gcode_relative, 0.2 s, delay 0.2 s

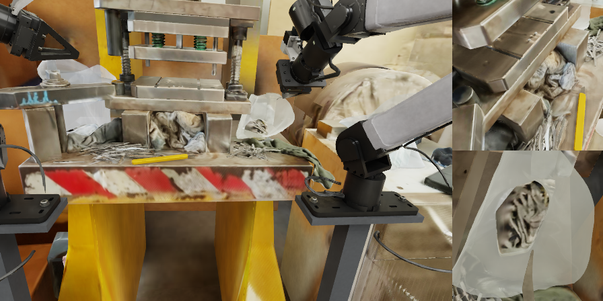R 253 -235 157, 77 6 -64, 11 -99 3, 5. L 175 221 232, 55 -75 -38, -83 -53 -16, 29. Camera -417 6 274, 92 -14 -37, -13 -99 6

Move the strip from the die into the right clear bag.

T1 G91 G1 X19.0 Y-4.0 Z-16.6 A-0.4 B1.4 C-0.2 S0.0
T2 G91 G1 X0.0 Y0.0 Z0.0 A0.0 B0.0 C0.0 S29.1
